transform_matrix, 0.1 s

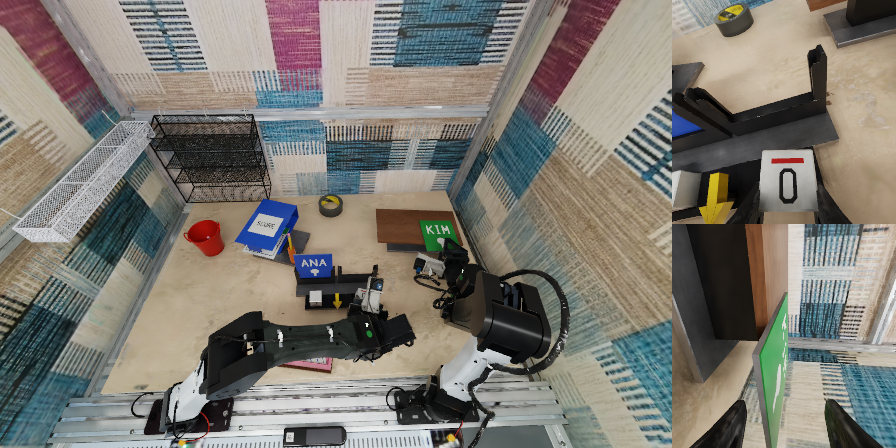R 404 -419 105, 99 -8 -10, 10 0 99, 59. L 250 -141 71, 84 -2 -55, -16 -97 -21, 36. Camera -66 -59 784, 65 -1 -76, -3 -100 -1
right matrix: 0.076 0.104 0.992 0.404 0.997 0.000 -0.077 -0.419 -0.008 0.995 -0.104 0.105; gripper: 0.059
left matrix: 0.526 -0.155 0.836 0.250 -0.257 -0.966 -0.018 -0.141 0.811 -0.205 -0.548 0.071; gripper: 0.036

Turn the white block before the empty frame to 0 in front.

right matrix: 0.076 0.104 0.992 0.404 0.997 -0.002 -0.077 -0.419 -0.006 0.995 -0.104 0.105; gripper: 0.060
left matrix: 0.438 -0.440 0.784 0.252 -0.700 -0.714 -0.010 -0.140 0.564 -0.545 -0.621 0.079; gripper: 0.000
